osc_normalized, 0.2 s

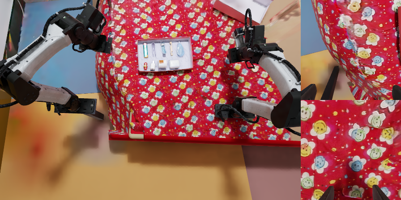R 270 -382 101, 41 2 -91, 22 -97 8, 50. L 242 254 184, 24 -10 -97, -15 -99 6, 93. Camera -161 10 917, 22 1 -98, 4 -100 -1

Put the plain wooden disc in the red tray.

[-0.061, -0.314, -0.041, -0.060, 0.029, -0.072, -0.06, 0.000, 0.000, 0.000, 0.000, 0.000, 0.000, -1.00]
